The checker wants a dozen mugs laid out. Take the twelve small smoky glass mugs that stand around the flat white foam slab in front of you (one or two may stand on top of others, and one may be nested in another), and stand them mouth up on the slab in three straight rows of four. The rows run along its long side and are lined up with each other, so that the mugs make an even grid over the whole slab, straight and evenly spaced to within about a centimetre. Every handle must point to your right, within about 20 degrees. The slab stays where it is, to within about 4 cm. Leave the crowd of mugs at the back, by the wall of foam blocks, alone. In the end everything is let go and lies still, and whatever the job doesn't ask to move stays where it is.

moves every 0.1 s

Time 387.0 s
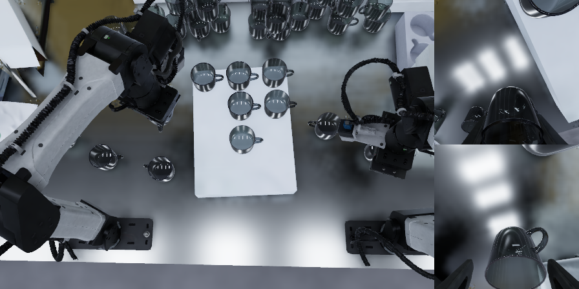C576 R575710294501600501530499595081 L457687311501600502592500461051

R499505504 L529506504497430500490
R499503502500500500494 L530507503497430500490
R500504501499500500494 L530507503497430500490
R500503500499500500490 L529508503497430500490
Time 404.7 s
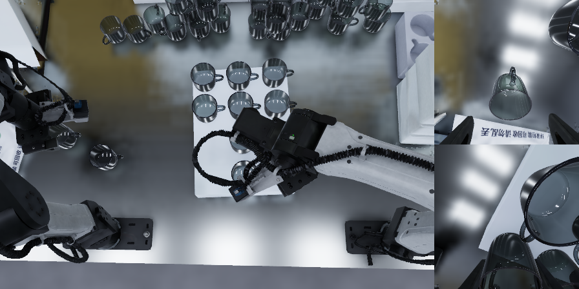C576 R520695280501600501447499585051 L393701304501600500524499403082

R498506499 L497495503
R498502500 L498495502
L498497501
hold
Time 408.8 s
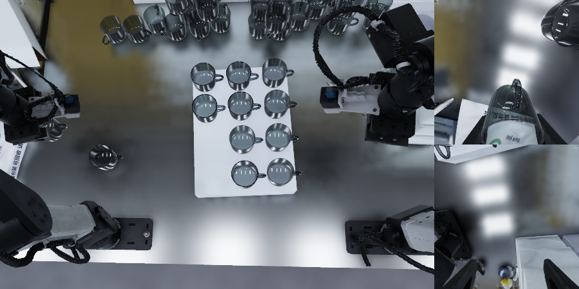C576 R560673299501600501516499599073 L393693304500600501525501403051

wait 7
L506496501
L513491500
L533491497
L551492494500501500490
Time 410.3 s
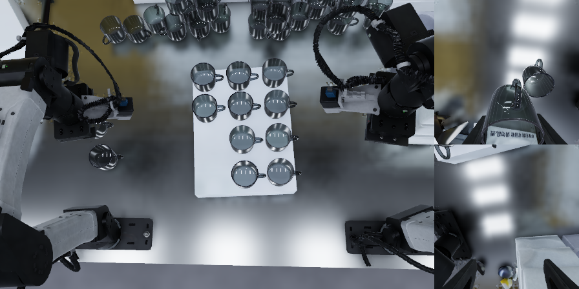C576 R560673299501600501516499599073 L423689304499600504513504401051

L574508482496493498490
L573508482496492499490
L572507483496491499490
L572507487496490500490
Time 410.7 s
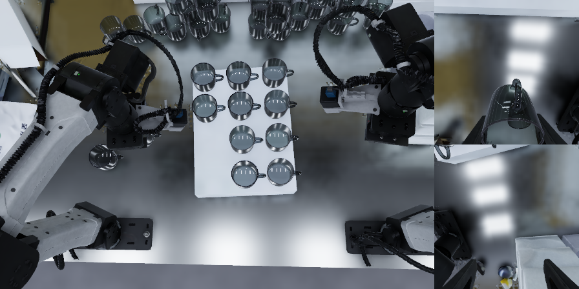C576 R560673300501600501516499599073 L449689299501600502509502400051

L572506493497490500490
L572504495499491500490
L560504497500491499490
L549504499500492499490
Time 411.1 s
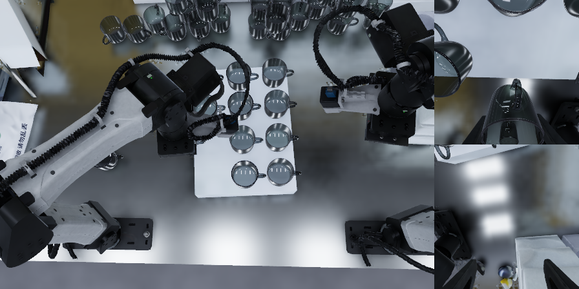C576 R560673300501600501516499599073 L470689296500600500510500400051

L533510502500493499490
L523514504500494499490
L517519504500495499490
L517521504500497498490
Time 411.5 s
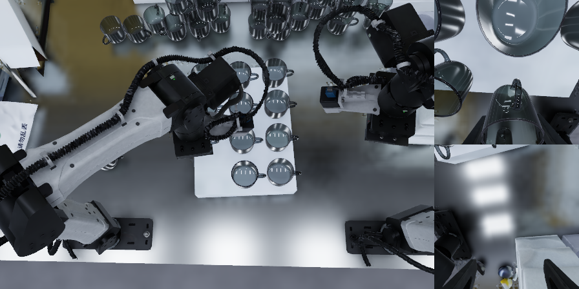C576 R560673300501600501516499599073 L476691296500600500514501401051

L515520503
L511519502
L507517500
L505516499
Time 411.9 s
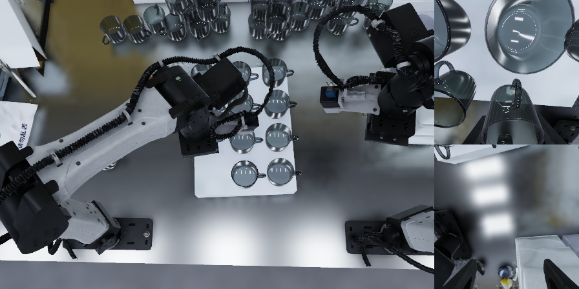C576 R560673300501600501516499599073 L478693297502600502515502401051

L504516499
L504515498
L503515498
L503515498
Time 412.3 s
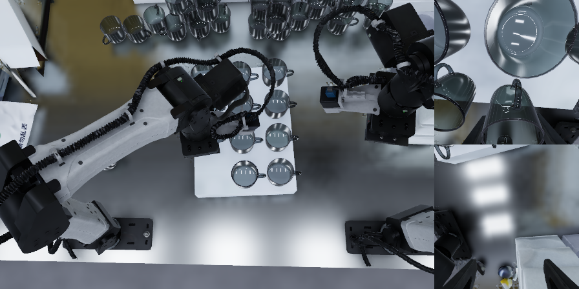C576 R560673300501600501516499599073 L479694297501600502515502401051

L502513499
L502507500
L502502500
hold
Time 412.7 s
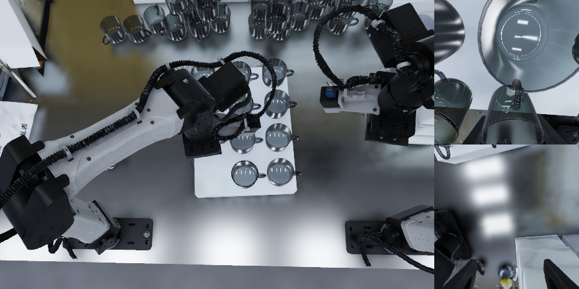C576 R560673300501600501516499599073 L479697297500600501516501401051

hold
hold
hold
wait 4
L500500499499500500514
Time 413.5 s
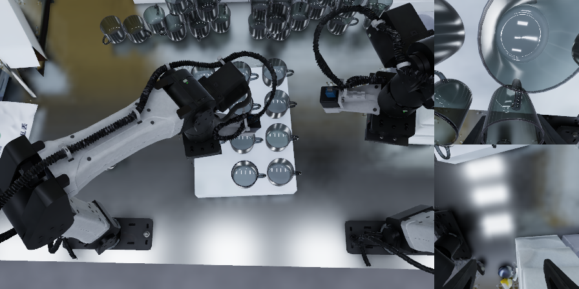C576 R560673300501600501516499599073 L479697297501600501516501401052

L500500499500500500512
L500497499500500500508
L499493499
L499485500
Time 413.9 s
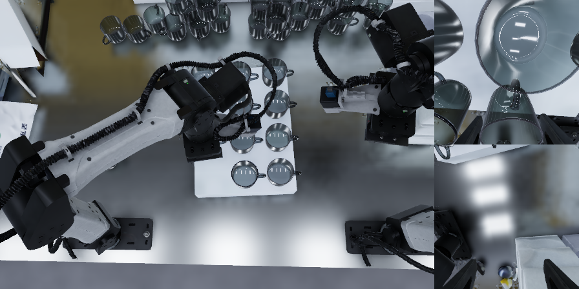C576 R560673300501600501516499599073 L479697297501600501516501401062

L499476500
L491463500
L482454499
L457458496500499500500
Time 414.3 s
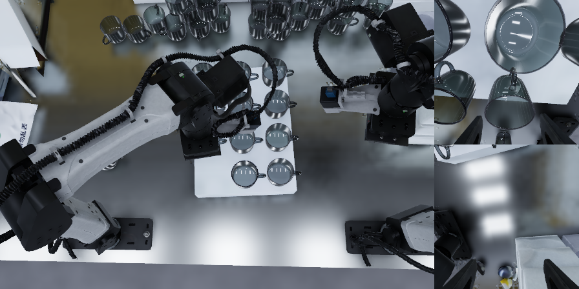C576 R560673300501600501516499599073 L478690297501600500516500401062

L436463495500498500500
L419474493500498501505
L411488487499500503505
L410500485498503503508
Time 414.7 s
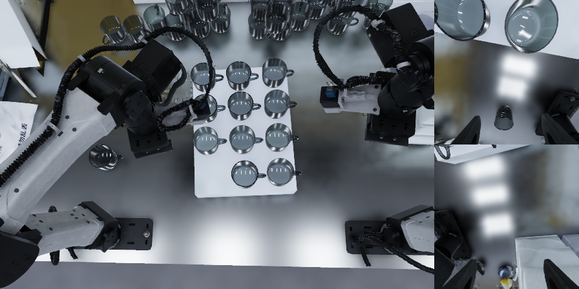C576 R560673300501600501516499599073 L454683296502600502525502403068

L412506486498504503506
L418519488499506502508
L425531489499508502506
L445538492500510501508
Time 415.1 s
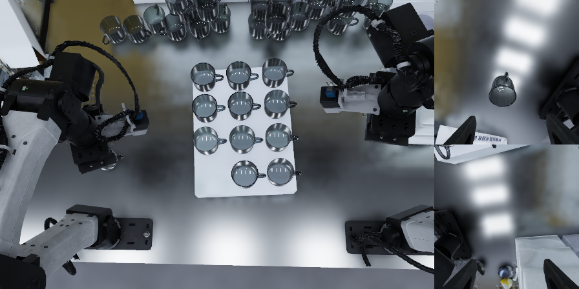C576 R560673300501600501516499599073 L426691291500600497532497405078

L462537501503511501506
L481526508506512501500
L490516511507509501500
L494507511506506501500
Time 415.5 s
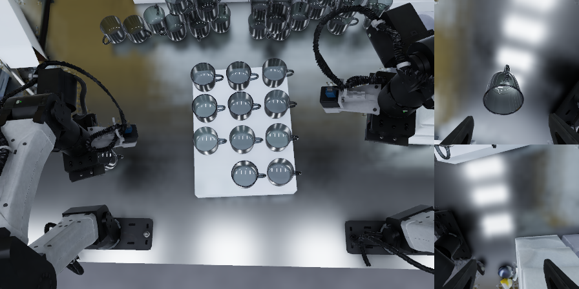C576 R560673300501600501516499599073 L420700290501600497525497403082

L495502508505504501500
L496500505503502501500
L496499503
L496499502
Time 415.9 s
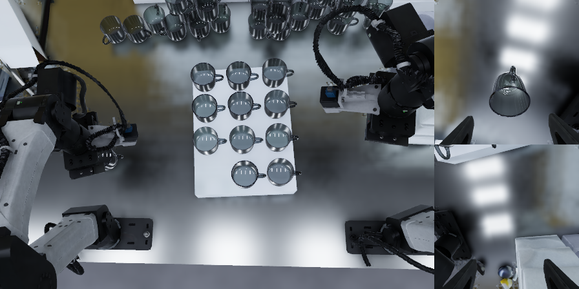C576 R560673300501600501516499599073 L420700292501600500523499403082

L496499501
L497499501
L498499500
hold
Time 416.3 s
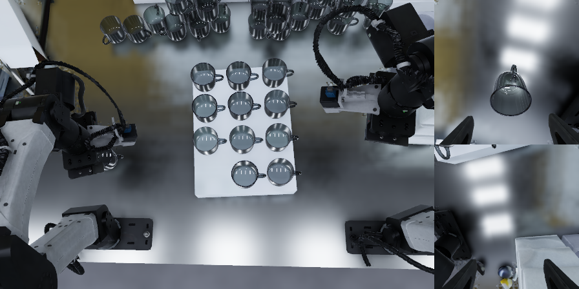C576 R560673300501600501516499599073 L419700292501600500522500402082

hold
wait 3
L500503500
L500507499
L500515499
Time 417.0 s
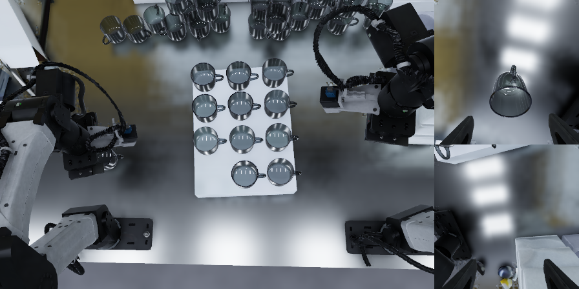C576 R560673300501600501516499599073 L419702291501600500522500402082

L501520500
L500523502
L500524504
L500520505
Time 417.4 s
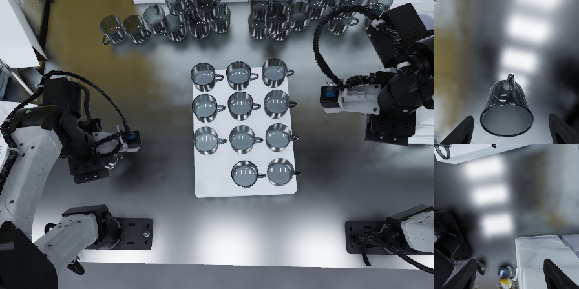C576 R560673300501600501516499599073 L420708290500600500522500402082

L500516505
L500509505
L500506503
L500504502500500501494
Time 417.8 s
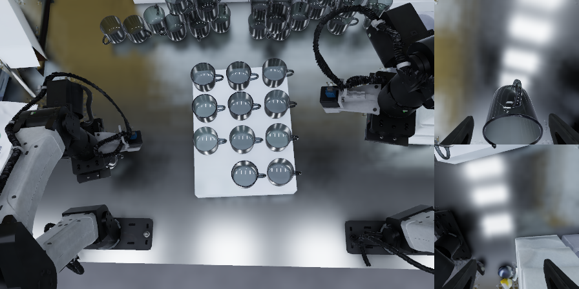C576 R560673300501600501516499599073 L419710292500600502522502403081

L500504500499500501495
L500504499498500501489
L501503499498500500492
L501503499498500500477
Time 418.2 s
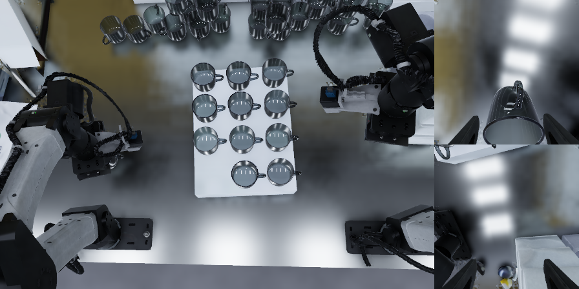C576 R560673300501600501516499599073 L419711292500600502522502402065

L500503499499500500481
L500498499499500500481
L501495499500500500490
L500485499500500500490
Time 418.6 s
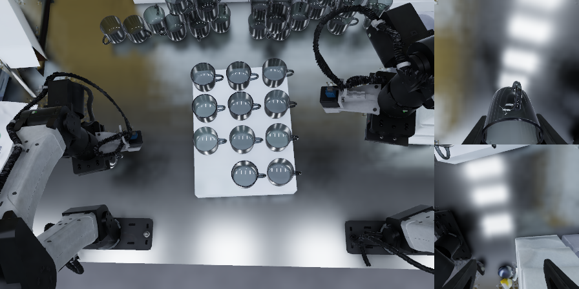C576 R560673300501600501516499599073 L419711292500600501522501402052

L500475499500500500491
L501459499
L500447500
L501450497
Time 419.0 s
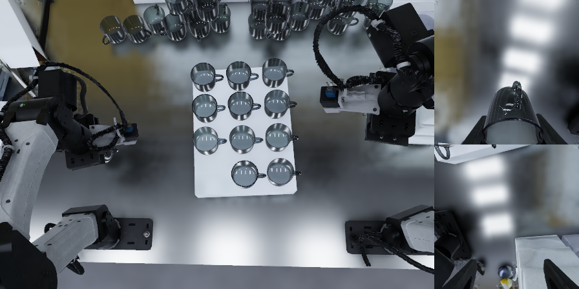C576 R560673300501600501516499599073 L419701294500600504522503403051

L501460492
L501476488496500500490
L501484489497500500490
L501488492
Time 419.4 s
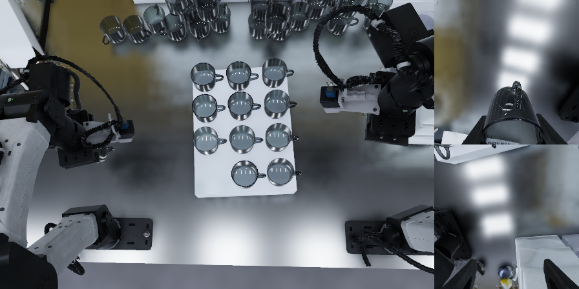C576 R560673300501600501516499599073 L419696292500600501522501402051

L501489496
L501489498
L501489499
L500490499
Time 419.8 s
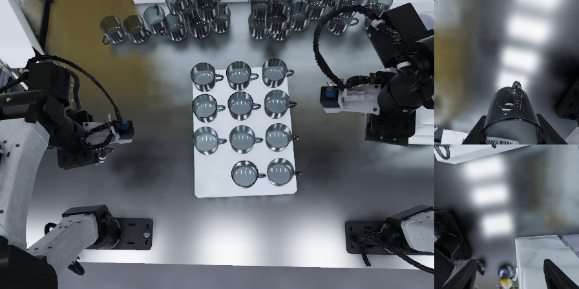C576 R560673300501600501516499599073 L420694292500600501522501402051

L500493499
L500497499
hold
hold
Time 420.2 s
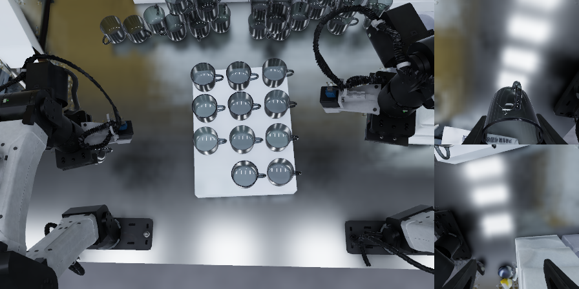C576 R560673300501600501516499599073 L420693291500600501522501402051

hold
hold
L507496500
L514491498
L533492492500501499490
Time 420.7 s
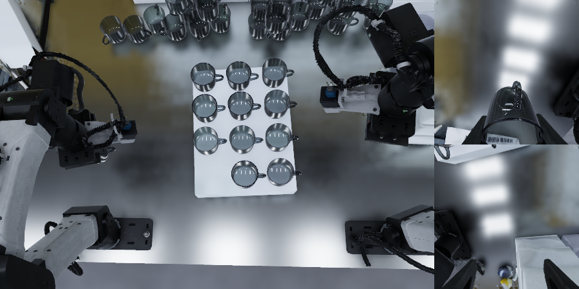C576 R560673300501600501516499599073 L423692292500600502520502402051

L548494487
L562498481499498499490
L568501479498495499490
L570501480498492499490
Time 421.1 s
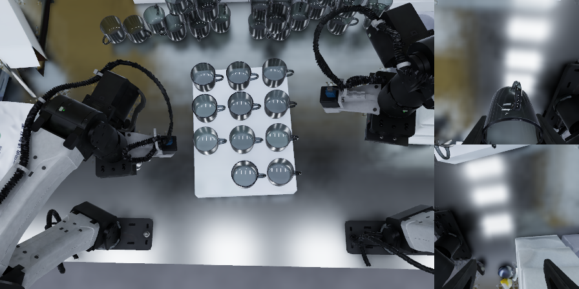C576 R560672300501600501516499599073 L444690286500600502508502400051

L571501483498490499490
L572503485499489500490
L573503487500489499490
L564504492501489497490
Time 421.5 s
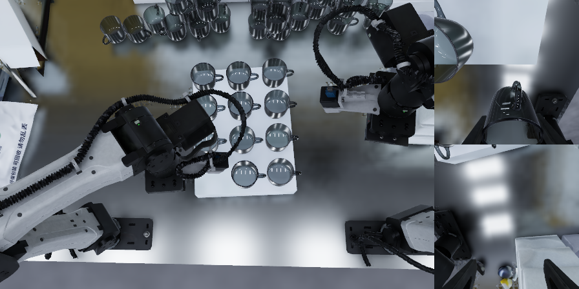C576 R560672300501600501516499599073 L466690278498600499508499400051

L555504496501490496490
L538508500501491497490
L527512503501493497490
L520517503500496497490
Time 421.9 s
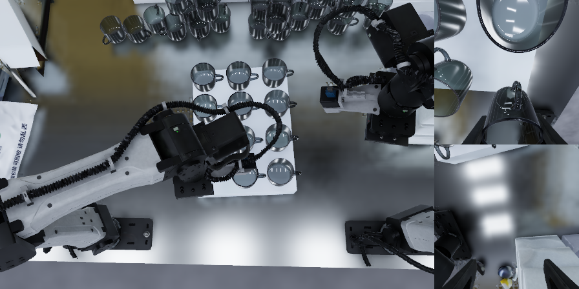C576 R560672300501600501516499599073 L477691277499600500514500401051

L518519504500497497490
L515519503
L512518502
L508516501
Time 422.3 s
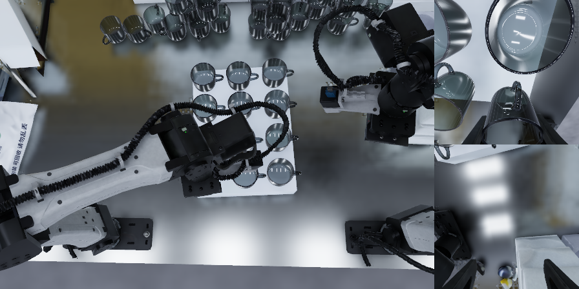C576 R560672300501600501516499599073 L480693278501600501516501401051

L505515500
L503514499
L502514499
L502514498
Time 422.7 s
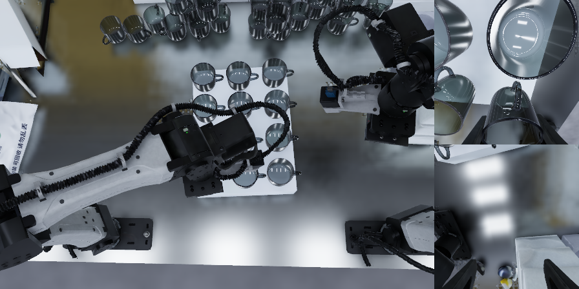C576 R560672300501600501516499599073 L480694279501600501516501401051

L502512499
L503506499
L503502500
hold
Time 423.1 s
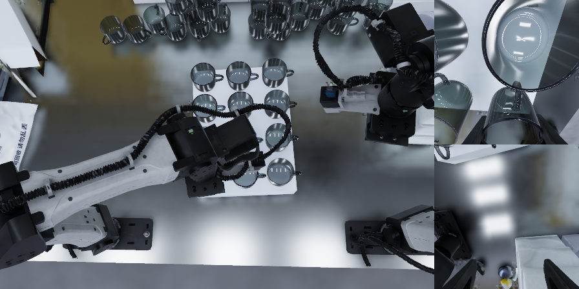C576 R560672300501600501516499599073 L481696279501600501516501401051

hold
hold
hold
hold
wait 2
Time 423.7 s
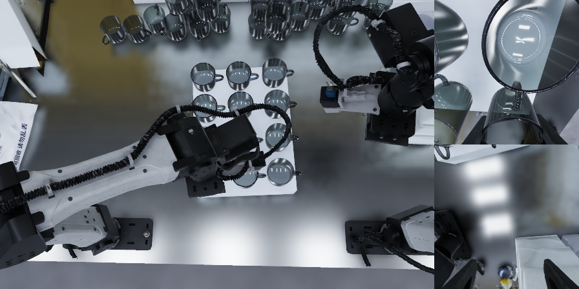C576 R560672300501600501516499599073 L481696279501600501516501401051

hold
hold
hold
L499500499500500501514
L499500499500500501512
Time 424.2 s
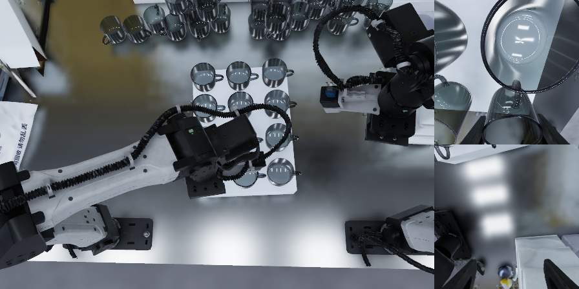C576 R560672300501600501516499599073 L481696279501600501516500401058

L498498500500500501508
L498495500
L498488500
L498481500
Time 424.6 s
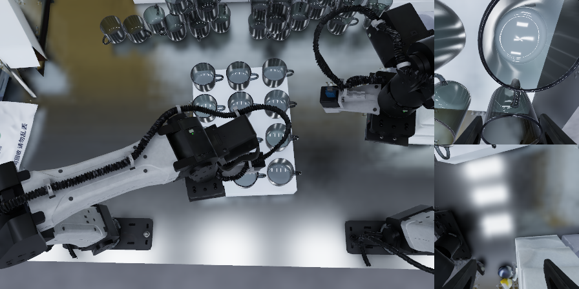C576 R560672300501600501516499599073 L481696278500600500516500401063

L496469502
L494460505
L478452512
L463447518501499500500
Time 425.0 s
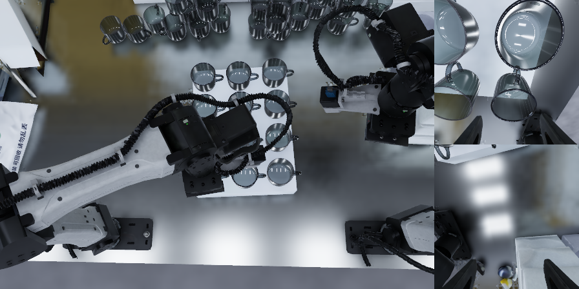C576 R560672300501600501516499599073 L479687281500600500518500402063

L444448526501498500500
L433452528
L427467528501502500506
L427479527501504501506
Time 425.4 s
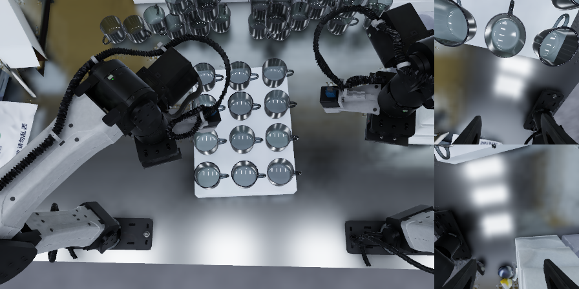C576 R560672300501600501516499599073 L459676292501600500528500404066

L435486524501506501506
L442490522501507501500
L458492515501509501505
L470492510501509500500
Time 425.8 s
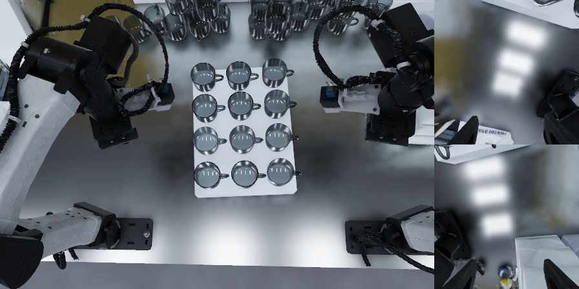C576 R560672300501600501516499599073 L442675300500600500530500404072

L485492504501509500500
L493492501501507500500
L496492500501505500500
L497492499501503500500
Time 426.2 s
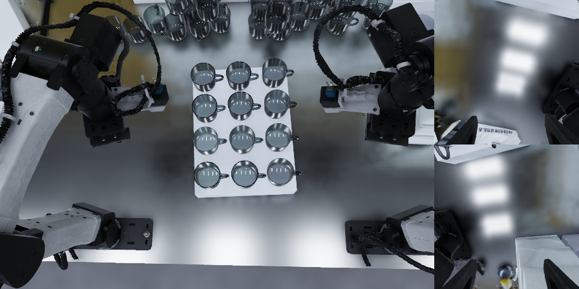C576 R560672300501600501516499599073 L440675301500600500524500403073

L497492499
L497492499
L497492500
L498494500
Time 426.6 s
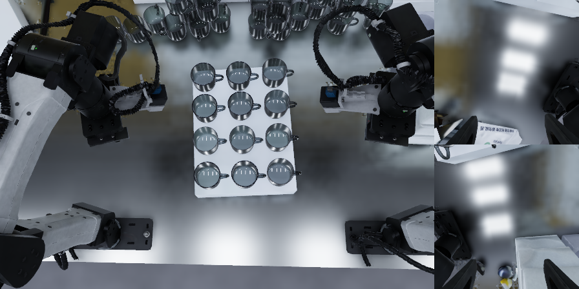C576 R560672300501600501516499599073 L439674301500600500523500403073

L499497499
hold
hold
hold
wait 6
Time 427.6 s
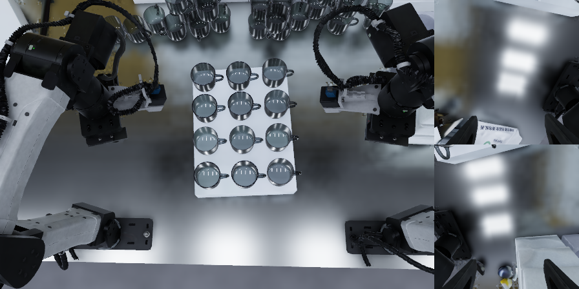C576 R560672300501600501516499599073 L439673300500600500523500403073

hold
hold
hold
hold
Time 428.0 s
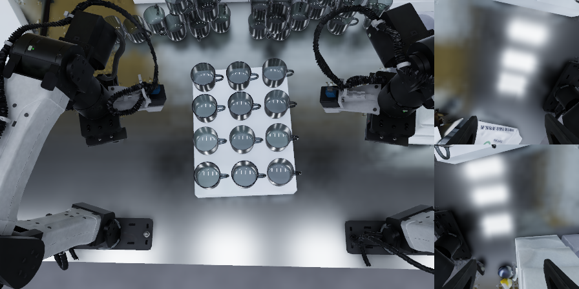C576 R560672300501600501516499599073 L439673300500600500523500403073

hold
hold
hold
hold
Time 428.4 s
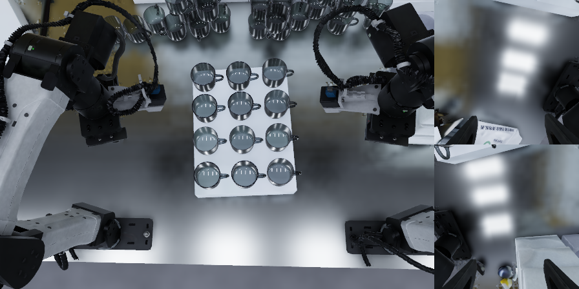C576 R560672300501600501516499599073 L439673300500600500523500403073

done
